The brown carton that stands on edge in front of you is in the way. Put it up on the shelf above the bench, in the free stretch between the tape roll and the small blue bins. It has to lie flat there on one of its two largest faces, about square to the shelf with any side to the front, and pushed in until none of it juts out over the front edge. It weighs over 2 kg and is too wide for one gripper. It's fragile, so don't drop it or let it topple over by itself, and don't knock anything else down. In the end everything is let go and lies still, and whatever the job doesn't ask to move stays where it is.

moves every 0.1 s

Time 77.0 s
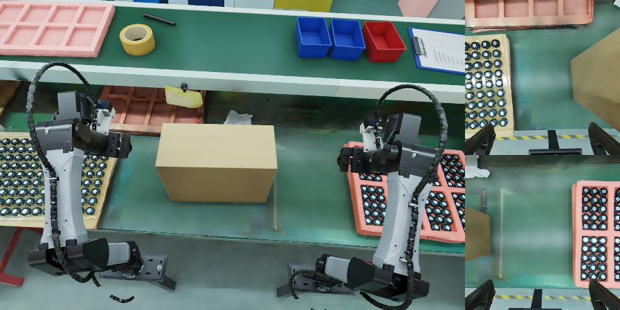C560 R592666343500589546600502496093 L417667354503589545600500493093

R496504508502498502493 L501504512503500498493
R492508516504497505493 L502509523506501495493
R484515530507493509482 L504517542512502491482
R477518542510490513485 L507521557518504487485
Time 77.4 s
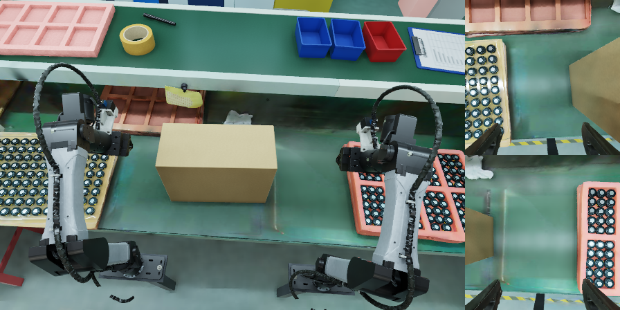C560 R590670346495588548600506499077 L418672359508588547600496491076

R470519548513488515478 L507521565522505485478
R466518550515486516485 L507516568526506484485
R463515547517485517478 L508511564529507484478
R462512545518485518485 L509508559530508484485
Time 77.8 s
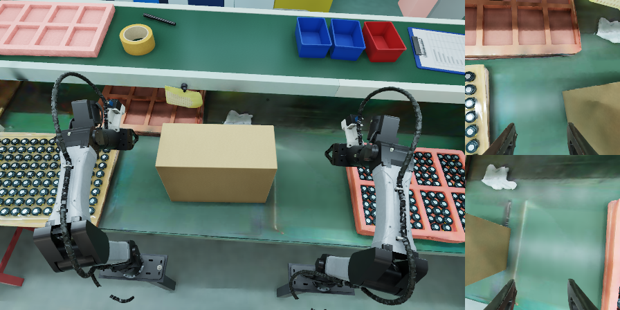C560 R582680358477581554597520511048 L420684375522577560598483486048

R461511540518484518477 L510505550530510485477
R459511536518483518484 L510503544531511486484
R458510530517482518477 L511501534531512487477
R458509525517481518484 L512500526531513488485
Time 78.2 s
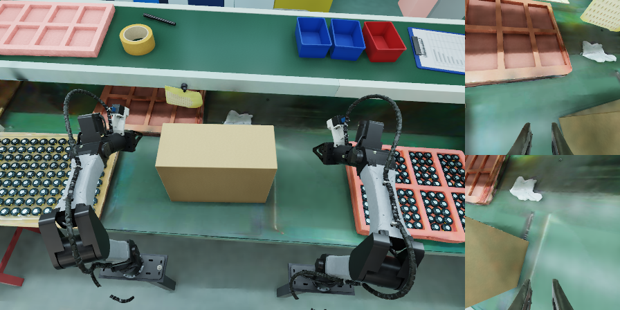C560 R573689367457569558590533527018 L423694384537559572593474474018

R457508518517481518478 L514497516531515489478
R457508512517480518485 L515496508531516491485
R457506505517479518500 L518495497531518492500
R458505500517479518500 L520494488530519493500
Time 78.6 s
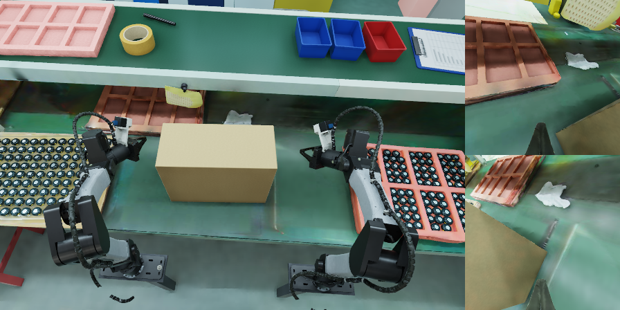C560 R562696369437554556578543546000 L427701384551538577586471457000

R460504492517478518500 L522492477530520495500
R460504486517478518500 L524491469530520497500
R462502480517477518500 L526490459529521499500
R464502475516477517500 L528490452528522500500
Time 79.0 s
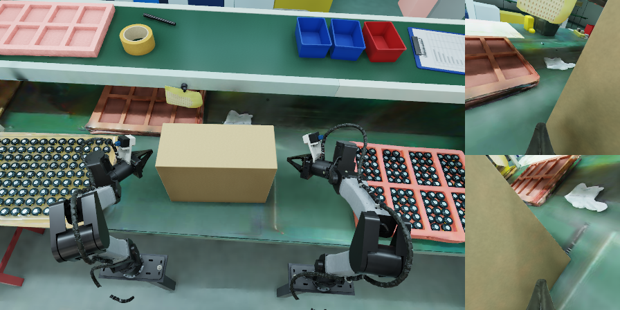C560 R552703364420537548560548563000 L433705373565519574576477439000

R469498473515478515500 L526488453526520502500
R474496473514480513500 L525488455523519503500
R480494478512484511500 L520487464519515503500
R484494481510486509500 L515488471516512503500
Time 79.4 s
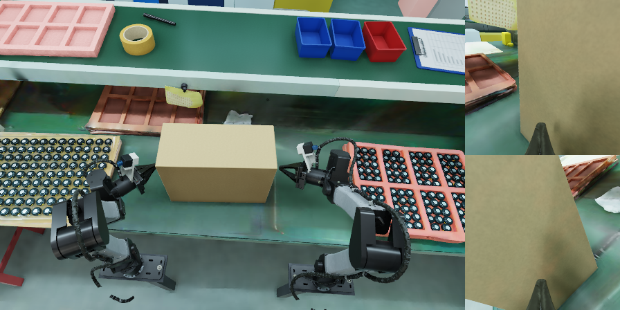C560 R545705357410524538544547576000 L439705360575506565566489425000

R489493488507490506500 L509490482511509502500
R492493492505493504500 L505491489507506502500
R494495494503495503500 L503493494504504501500
R494497495502496502500 L502495495502502501500
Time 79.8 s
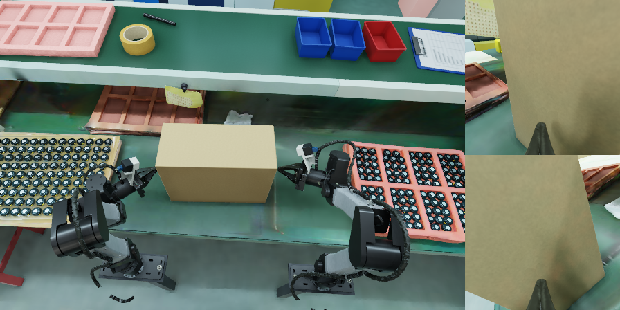C560 R544703356408519535540544580000 L441704357578503562562495422000

R494499495501496502500 L501496496
R495499495500497502500 L501497496
R495500495500497502500 L501499497
R495500494500497502500 L501500497
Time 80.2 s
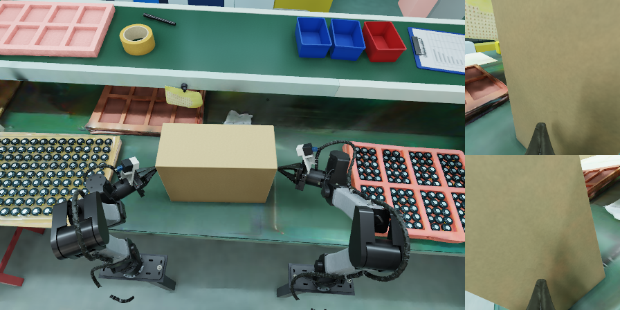C560 R544703356408519535540544581000 L441703357578503562562496422000

R495500495500497501500 L501500497
R495500495500497501500 L501500497
R495499495500497501500 L500500497
R495499495500497501500 L501500497
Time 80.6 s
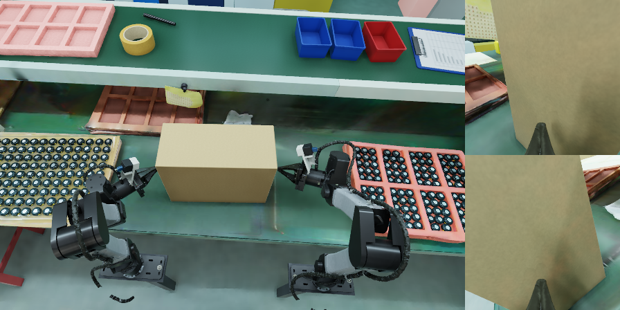C560 R544703356408519535540544581000 L441703357579503562562496421000

R495500495500497501500 L500500498
R495499495500497501500 L500499498
R495499495500497501500 L500499498
R495499495500497501500 L500499498
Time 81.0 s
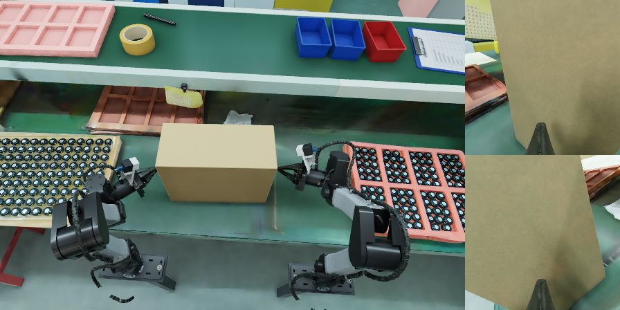C560 R544703356408519535540544581000 L441703357579503561562496421000

R496500495500497501500
R496499495500497501500
R496500496500497501500
R497500496500497501500
R497500496
R497500497
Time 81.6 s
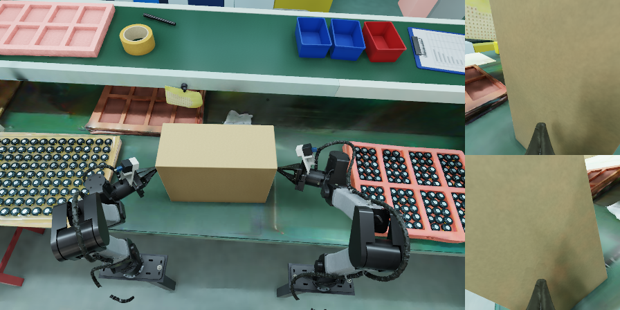C560 R544703356408518534539544581000 L441702356579503561561496421000

R497500497
R497500497
R497500497
R488500496 L510500500
R478500496 L519500500
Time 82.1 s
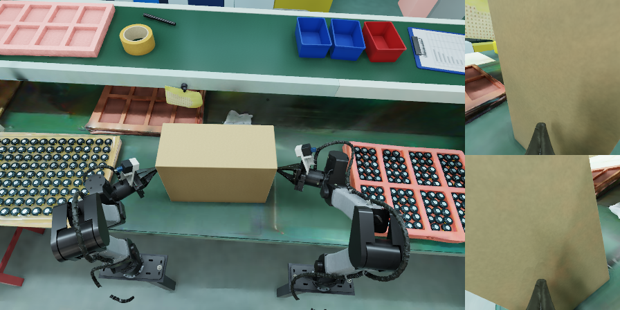C560 R542703355407518532537544582000 L442703355580503560560496420000

R471497487499492503500 L531500489500509499500
R470493482500489504500 L536499479500518499500
R472480476506483507500 L535492471505524500500
R465467466512474509500 L543486459510533502500
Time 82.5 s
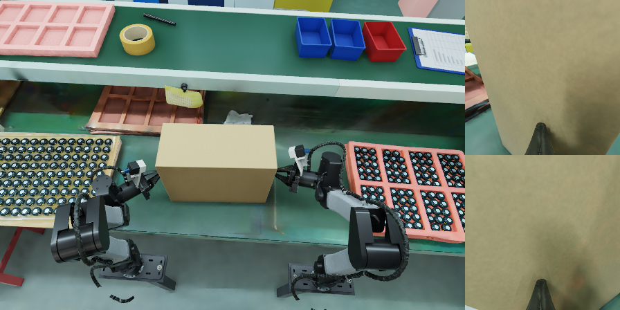C560 R537703353406517530534546582000 L447703354582503558558496418000

R465456463520471510500 L543479457517534505500
R465445460528468511500 L544471455523535507500
R465438459533468511500 L543463456526534508500
R466430458538468511500 L542456457529533509500
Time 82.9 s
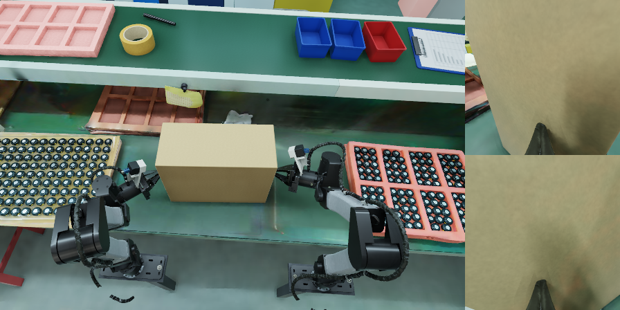C560 R537702354406516530534543583000 L447702354581502558558497419000

R466419456543469510500 L542444457532533510500
R467411453545469509500 L543437457533534511500
R467402451546470508500 L544425457534534512500
R468397450546471507500 L543419458533533513500
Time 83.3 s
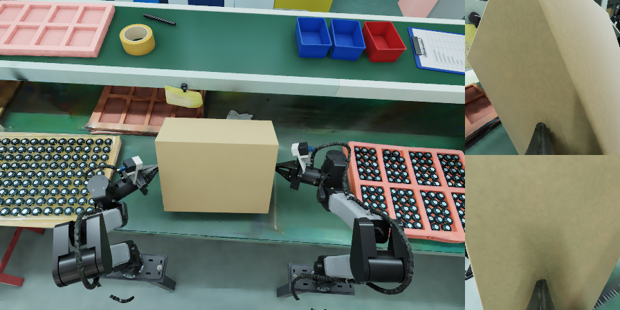C560 R537693354406512533535530589000 L446690354581497559559507420000

R469385450547472506500 L545410455531533513500
R470376449549473505500 L546404453530532513500
R471368448551475505500 L547399452529532513500
R473366446553477504500 L548397450529531513500
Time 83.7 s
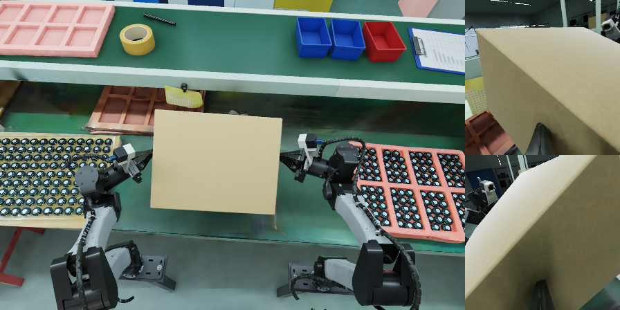C560 R537672353406505535535511593000 L447667355581490557558521421000

R474367447555480503500 L548398453529530513500
R474368448556483503500 L549399454529530513500
R474370453558485503500 L551400460530530512500
R473370456560487503500 L553400466531530511500
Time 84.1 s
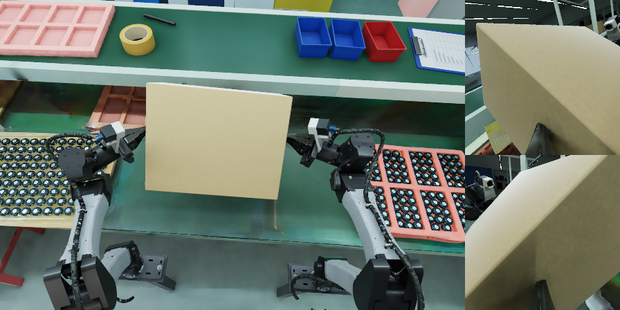C560 R538649356408496539540490591000 L448643358583484553556531423000

R471371463561487503500 L556402473532529511500
R469373468562487503500 L559401474534528510500
R464380474559488504500 L563402475537527510500
R461386474557488505500 L568404474539527509500
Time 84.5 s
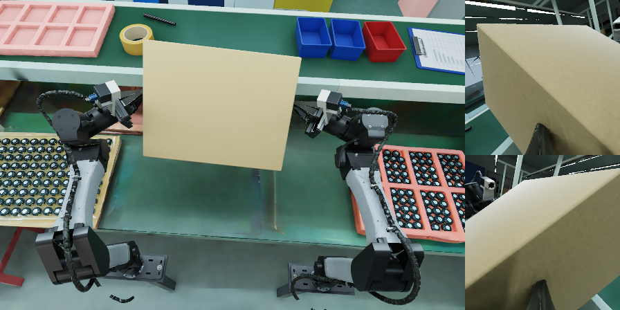C560 R540628369411485544546468582000 L449623374584478550555534424000

R455393473555489507500 L574410472541526508500
R449399470553489508500 L579414469542525506500
R442409470550488509500 L583421469541524505500
R434415468547487509500 L586424468541523504500
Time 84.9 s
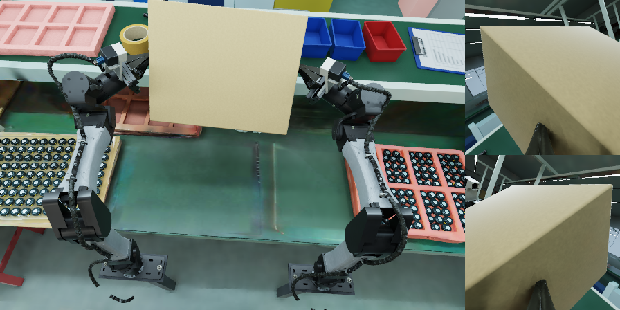C560 R543616389420471552560457568000 L452613394581471551559537428000

R426423467543484507500 L589430467539523504500
R420429464539481505500 L593433465537525504500
R416432459536478502500 L598436461535527505500
R411433454533476500500 L602436457533528506500
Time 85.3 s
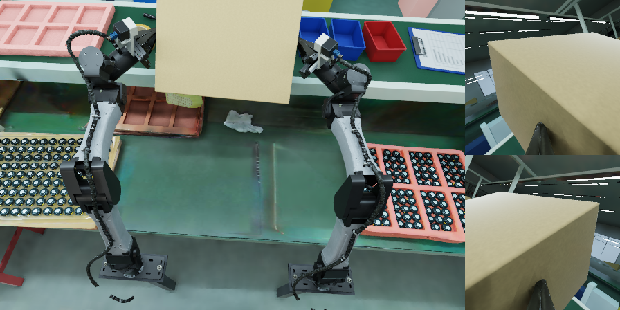C560 R545614412429462560570458557000 L454611416576467556565536433000

R406437446530473498500 L606440450531529507500
R402440440528472496500 L609443444529530508500
R397448433524470495500 L611451438526532508500
R393456430521469494500 L614459435524533509500
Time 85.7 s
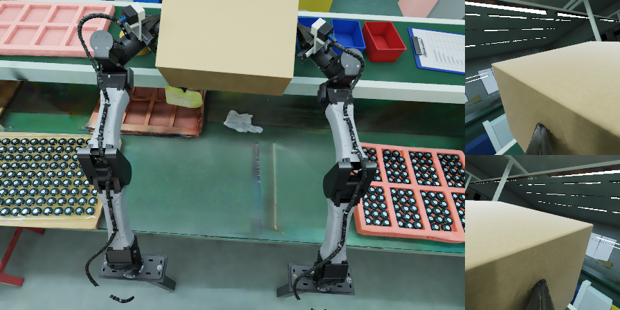C560 R546614427432461563574460554000 L455612431574466558567534434000

R389473429515467493500 L617475434518535510500
R385486430510465492500 L620489435513536510500
R387508437500465491500 L617510442504536511500
R390528447492465491500 L613530452496536511500
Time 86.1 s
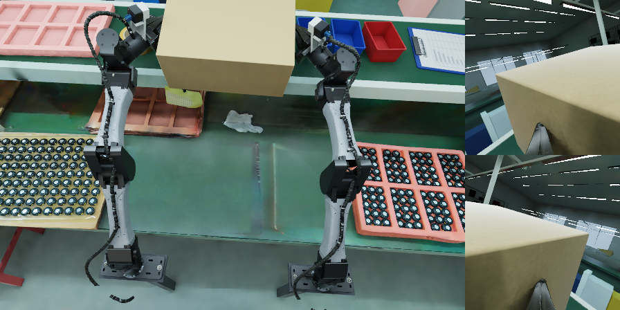C560 R546622434435467568576467556000 L455619438572471563569527433000

R410541464488472493500 L592543468492529508500
R430540476488478495500 L572543479491523506500
R473526490490491498500 L530531493492511503500
R515517507493503501500 L490526510492499501500
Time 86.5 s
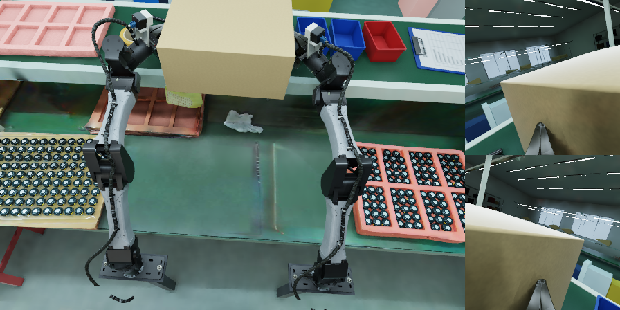C560 R547627434438469572578470555000 L455625439570472566571524434000

R522515507493501501500 L484525510492501501500
R527514506493500501500 L479523509492502501500
R522509504495500501500 L485516507495501500500
R518506504496501501500 L490513507496500499500
